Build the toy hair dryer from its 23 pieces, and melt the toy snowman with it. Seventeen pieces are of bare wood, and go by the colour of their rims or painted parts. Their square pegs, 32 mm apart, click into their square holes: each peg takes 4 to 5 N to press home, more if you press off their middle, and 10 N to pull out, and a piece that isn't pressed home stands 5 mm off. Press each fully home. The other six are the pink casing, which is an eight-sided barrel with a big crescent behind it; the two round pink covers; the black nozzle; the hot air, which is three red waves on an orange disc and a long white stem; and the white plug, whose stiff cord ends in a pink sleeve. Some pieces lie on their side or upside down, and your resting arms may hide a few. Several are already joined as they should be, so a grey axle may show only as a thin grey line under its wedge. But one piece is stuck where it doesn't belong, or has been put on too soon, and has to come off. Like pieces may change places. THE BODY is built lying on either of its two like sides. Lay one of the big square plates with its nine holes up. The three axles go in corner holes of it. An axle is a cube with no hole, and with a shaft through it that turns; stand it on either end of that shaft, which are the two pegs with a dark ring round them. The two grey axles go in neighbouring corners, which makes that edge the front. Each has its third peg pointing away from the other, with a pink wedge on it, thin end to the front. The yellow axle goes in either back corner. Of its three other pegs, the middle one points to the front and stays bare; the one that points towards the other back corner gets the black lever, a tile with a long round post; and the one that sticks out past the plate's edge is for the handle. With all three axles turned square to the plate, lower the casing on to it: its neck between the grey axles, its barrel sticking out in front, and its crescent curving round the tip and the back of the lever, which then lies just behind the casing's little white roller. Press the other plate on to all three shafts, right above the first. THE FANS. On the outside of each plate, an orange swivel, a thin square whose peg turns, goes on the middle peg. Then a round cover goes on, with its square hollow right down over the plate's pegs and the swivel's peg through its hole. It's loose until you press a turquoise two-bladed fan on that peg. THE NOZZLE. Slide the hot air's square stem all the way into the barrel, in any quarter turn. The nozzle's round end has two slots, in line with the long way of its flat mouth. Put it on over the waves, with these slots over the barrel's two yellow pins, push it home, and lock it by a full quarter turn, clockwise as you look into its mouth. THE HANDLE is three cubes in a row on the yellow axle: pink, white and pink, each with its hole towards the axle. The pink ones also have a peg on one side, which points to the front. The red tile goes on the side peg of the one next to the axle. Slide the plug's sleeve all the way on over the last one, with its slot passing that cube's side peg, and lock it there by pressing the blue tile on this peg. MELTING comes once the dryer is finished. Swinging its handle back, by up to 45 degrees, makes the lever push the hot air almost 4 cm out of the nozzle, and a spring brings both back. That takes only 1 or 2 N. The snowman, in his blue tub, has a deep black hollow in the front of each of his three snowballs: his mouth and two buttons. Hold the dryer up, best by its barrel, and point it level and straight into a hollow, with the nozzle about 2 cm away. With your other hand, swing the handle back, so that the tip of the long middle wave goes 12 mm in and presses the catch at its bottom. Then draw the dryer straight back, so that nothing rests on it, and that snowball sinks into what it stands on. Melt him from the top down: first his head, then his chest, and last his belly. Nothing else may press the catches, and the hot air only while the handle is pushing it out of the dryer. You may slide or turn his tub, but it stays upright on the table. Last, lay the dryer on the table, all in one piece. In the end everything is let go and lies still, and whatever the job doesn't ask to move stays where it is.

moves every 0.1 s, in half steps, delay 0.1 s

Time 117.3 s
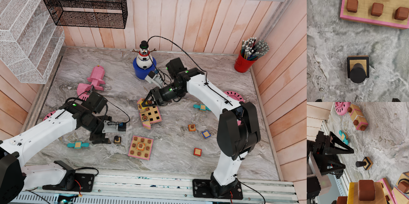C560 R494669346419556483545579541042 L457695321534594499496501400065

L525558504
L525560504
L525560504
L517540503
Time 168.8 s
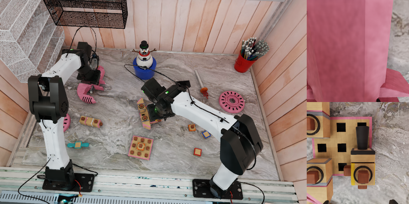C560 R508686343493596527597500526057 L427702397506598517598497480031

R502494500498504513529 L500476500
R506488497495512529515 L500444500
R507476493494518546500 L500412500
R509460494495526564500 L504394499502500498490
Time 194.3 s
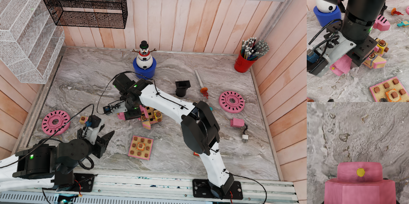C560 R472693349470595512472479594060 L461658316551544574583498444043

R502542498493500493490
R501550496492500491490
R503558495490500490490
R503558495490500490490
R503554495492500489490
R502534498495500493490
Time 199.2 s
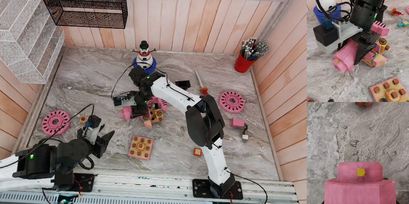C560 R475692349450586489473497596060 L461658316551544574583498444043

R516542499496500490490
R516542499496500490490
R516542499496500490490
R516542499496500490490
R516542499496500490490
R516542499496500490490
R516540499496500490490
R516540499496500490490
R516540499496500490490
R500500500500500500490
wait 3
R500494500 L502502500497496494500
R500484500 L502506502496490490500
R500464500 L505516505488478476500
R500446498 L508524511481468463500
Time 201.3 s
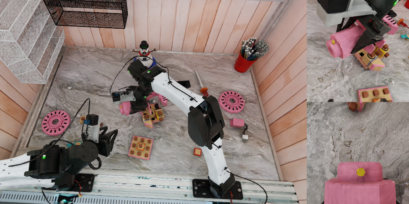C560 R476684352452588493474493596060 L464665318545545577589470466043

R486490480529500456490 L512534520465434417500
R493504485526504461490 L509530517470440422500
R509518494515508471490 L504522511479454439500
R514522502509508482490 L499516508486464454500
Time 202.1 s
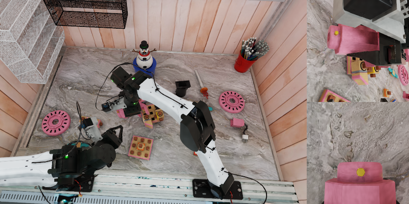C560 R473686349474596508467484593060 L468671321535545582565425513043

R500494500 L492506501
R500490500 L492508501
R500490498 L492508501
R500490498 L492508499
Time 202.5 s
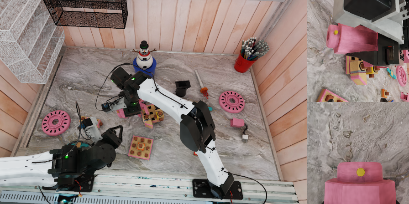C560 R473687349474596508468484593060 L468671321535545582564424514043

R500490498 L492506499
R500490498 L492508499
R500490498 L492508501505496503500
R500490498 L492508501505496503500
R500490498 L492508501
R500490498 L492508499
R500490498 L492508499
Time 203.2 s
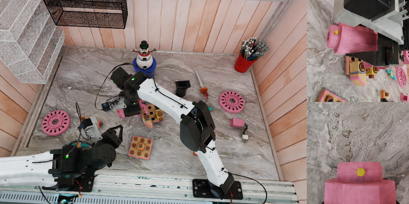C560 R473687349474596508469484594060 L468671321535544583564424514043

R500490498 L492508499
R499488496 L492508499
R497488496 L492508499
R500488498 L492508499
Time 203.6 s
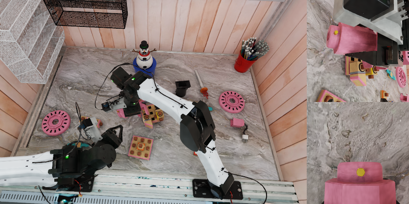C560 R473687349474596508470484594060 L468671321535544583564424513043

R500488498 L492510499
R500488498 L492510499
R500488498 L492510499
R500488498 L492510499
R500488498 L494508499
R500488498 L494510499
R500488498 L494508499
R500488500 L494508501
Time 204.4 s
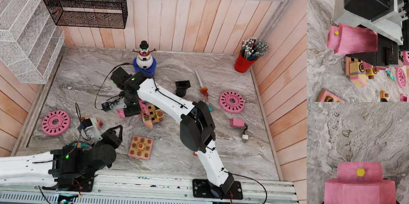C560 R473687349475596508470484594060 L467671321534544583564424513043

R498488500 L494508499
R498488502 L494508499
R498488502 L494508499
R498488502 L494508501
R496488503 L492508501
R496488503 L494508501
R496488503 L494508501
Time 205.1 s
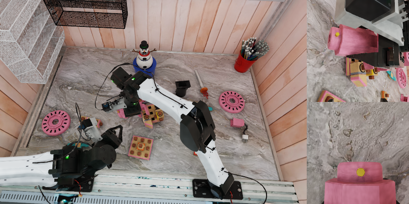C560 R473687349475597508470485594060 L467671321534544583564424513043

R498488502 L496506501
R498488502 L496506501
R498490502 L496506501
R498490502 L496506501
R498490502 L496506501
R498490500 L496506501
R498490500 L494506501
R498490500 L494506501
R498490502 L496504501
R498490502
R498490502
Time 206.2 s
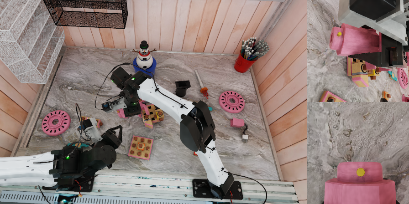C560 R473687349475596508470484594060 L467672321534544583564425513043

R498490502
R498490502
R498490500
R498492500
R498494500
R498496500
R500496500
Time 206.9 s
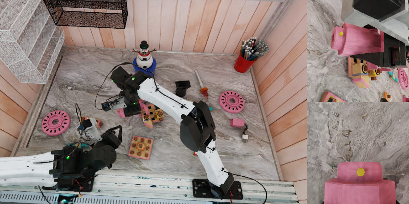C560 R473686349474596508470484594060 L467672321533544584565425513043

hold
hold
hold
hold
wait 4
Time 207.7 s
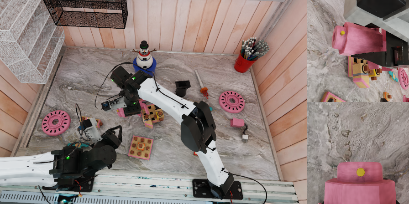C560 R473685349474596509470483594060 L467672321533544584565425513043

hold
R502522502499500508490
R507540503499500518490
R504538499499500516490
R495520509500500514490
R482500515504498513490
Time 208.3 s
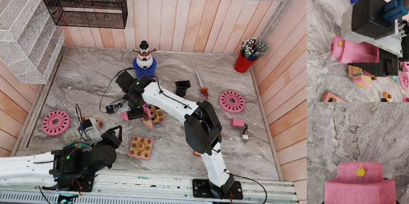C560 R476690347471596508472484594060 L467672321533544584565425513043

R483498507502496510490
R490502502499496506490
R496504499
R496504499
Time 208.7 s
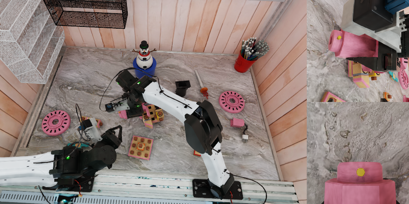C560 R474690349468594510472481594060 L467672321533544584565425513043

R496504499
R498504498
R498504498
R498504498
R498504498
R498504498
R498504498
R500506498
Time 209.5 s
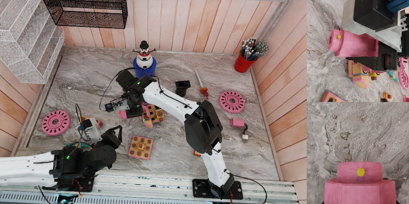C560 R474690349466594509472481594060 L467672321533544584565425513043

R500506498
R502506498
R502506498
R502506500
R504510499498502498490
R504516501497502496490
R504522499497502494490
R504528499495502495490
R506536499495502493490
R506542499492502491490
R506550497492502491490
R508556497490500490490
R508564497490500488490
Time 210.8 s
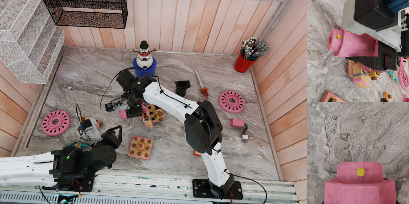C560 R473690349466594509472481594060 L467672321533544584565425513043

R508568497488502488490
R507560495490502488490
R506550497490502490490
R506532497495500493490
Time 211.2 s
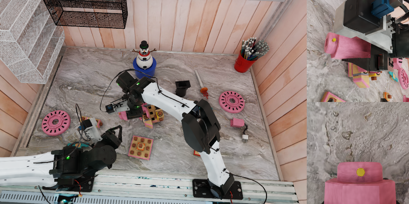C560 R474693349468594507471483594060 L467672321533544584565425513043

R504522497495500495490
R504522497495502495490
R504522497495502495490
R504522497495502495490
R504522499495500495490
R504522497495500495490
R504522497497500494490
R504522497495502495490
R504522497495502495490
R504522497495500495490
R504522497497500494490
R504522497497500494490
R504522497495502495490
R504522497495502495490
R504520499
R504518499497502496490
R504526497495502495490
R506534497493502493490
R506542497493502493490
R505548495490502492490
R507556495490500490490
R509562494490500490490
R507560493490500490490
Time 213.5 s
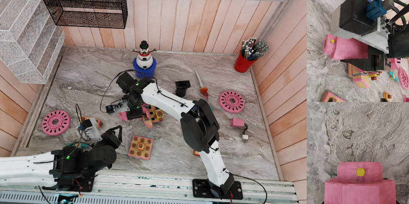C560 R474696349469595506471485595060 L467672321533544584565425513043

R507560491490500490490
R507560493490502490490
R507560493490502490490
R503530495495500495490
R502502498500500500490
R502504498
R502504498
R502504498
R502504498
R502504498
R502504498
R502504498
R502504498
R502506498
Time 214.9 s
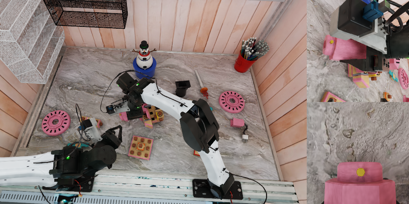C560 R474696349469595506471485595060 L467672321533544584565425513043

R502506498
R502506498
R502506498
R502506498
R504506497
R508506497
R513506494
R519508493502500498490
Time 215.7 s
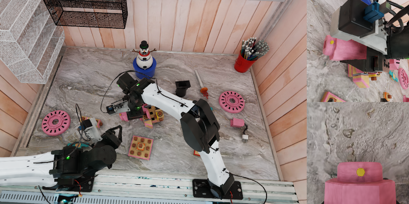C560 R475696349469595506472484595060 L467672321533544584565425513043

R519504493
R521506494
R520506499494500499490
R522506500486500500490
